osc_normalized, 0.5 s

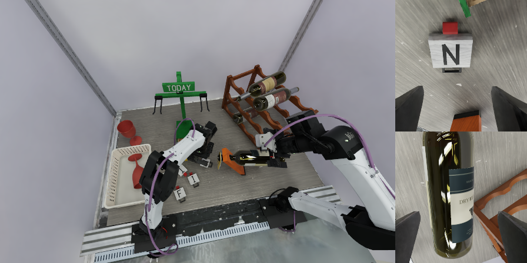R 186 -210 263, 32 47 -82, 95 -18 27, 87. L 278 13 67, 5 2 -100, 87 -49 3, 74. Camera -27 107 824, 53 -8 -84, -17 -99 -1

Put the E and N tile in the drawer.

[0.000, 0.000, 0.000, 0.000, 0.000, 0.000, -1.00, 0.001, -0.003, 0.004, 0.000, 0.001, 0.003, -0.67]
